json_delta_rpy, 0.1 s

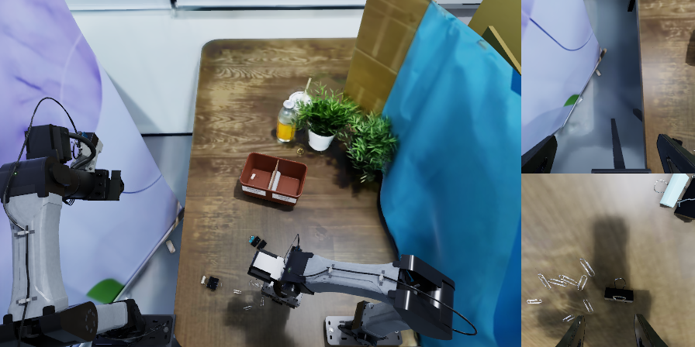R 90 -80 50, 4 11 -99, -37 -92 -12, 46. L 274 352 312, 46 0 -89, 0 -100 0, 92. Camera -111 -20 965, 55 -1 -84, 0 -100 1

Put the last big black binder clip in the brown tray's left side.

{"right": {"position": {"x": -0.1, "y": -0.4, "z": 0.4}, "rotation": {"roll": 0.1, "pitch": 0.0, "yaw": -0.1}}}
